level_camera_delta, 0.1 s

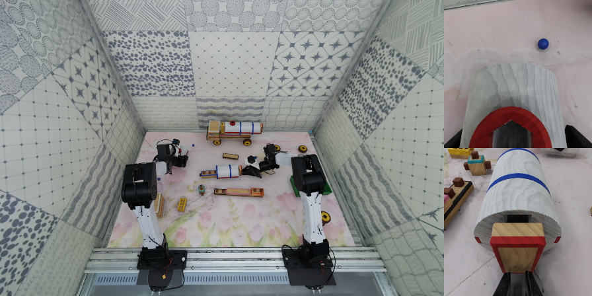R 128 875 533, -90 42 -7, -8 0 100, 13. L -247 862 629, 20 65 73, 97 -1 -25, 86. Camera 894, 0 78 63, 100 0 0

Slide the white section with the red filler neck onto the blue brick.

R500500500500500500499 L499496508502500500501
